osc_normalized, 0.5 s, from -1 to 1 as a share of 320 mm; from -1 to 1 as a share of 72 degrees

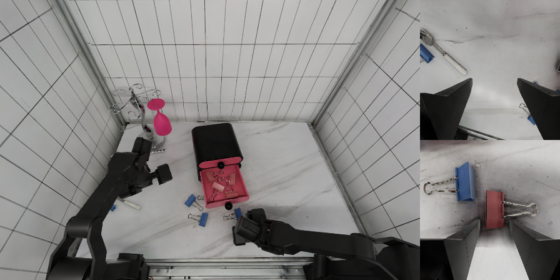R 151 -112 14, 40 4 -92, 10 -100 0, 44. L 279 292 136, 19 4 -98, 39 -92 4, 67. Camera -41 58 802, 64 0 -77, 0 -100 0

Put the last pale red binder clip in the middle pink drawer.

[-0.001, 0.002, 0.005, 0.004, -0.004, 0.000, 0.74, 0.000, 0.000, 0.000, 0.000, 0.000, 0.000, -0.58]
